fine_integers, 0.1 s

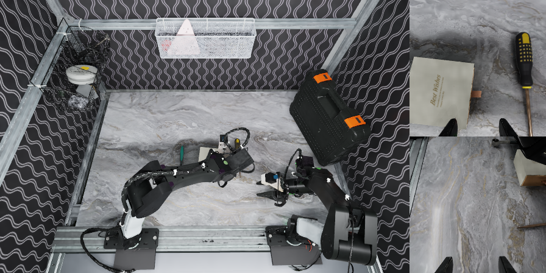R 161 -189 88, 10 84 -53, 99 -13 -1, 42. L 290 -50 92, 63 -3 -77, 0 -100 3, 41. Camera -109 36 947, 51 -1 -86, -2 -100 0
16075,-18884,8839,-17295,-15101,-9409,4203,28986,-4956,9240,29276,119,10480,4055

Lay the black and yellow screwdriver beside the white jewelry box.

done
